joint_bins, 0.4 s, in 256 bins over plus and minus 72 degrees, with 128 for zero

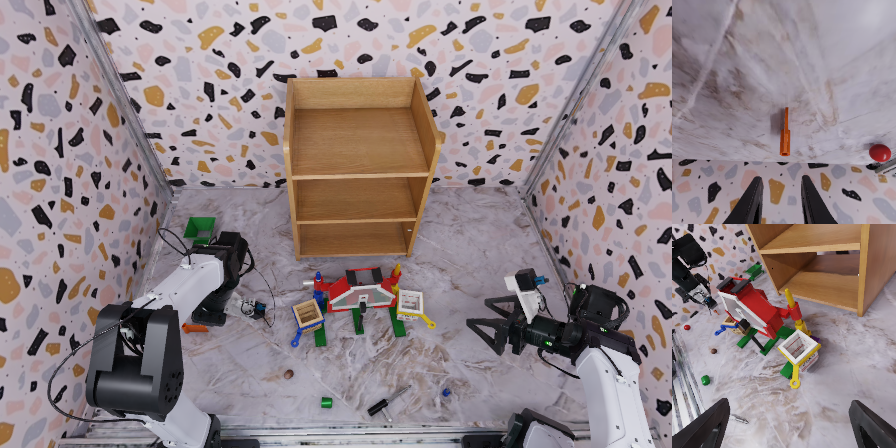R joints -24 52 36 -46 -66 -39, 220 -244 187, 55 73 -40, 65 -68 -34, 86. L joints -7 92 60 -57 -24 82, 273 344 83, 4 43 -90, -100 0 -5, 26. Camera -127 69 883, 64 -3 -77, -2 -100 2

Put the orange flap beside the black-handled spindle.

128 128 128 128 128 128 244 129 130 128 127 128 127 70
